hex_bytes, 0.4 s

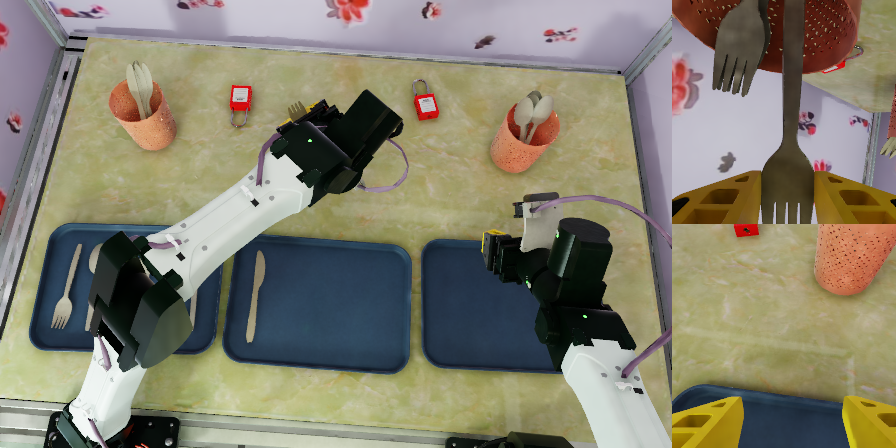R 285 763 261, -7 68 73, 100 0 9, 52. L -44 694 424, -31 58 76, -85 20 -50, 26. Camera 879, 1 94 34, 100 -1 0

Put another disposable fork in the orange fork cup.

80080080080080080070A8328058147EC80F81FFFF
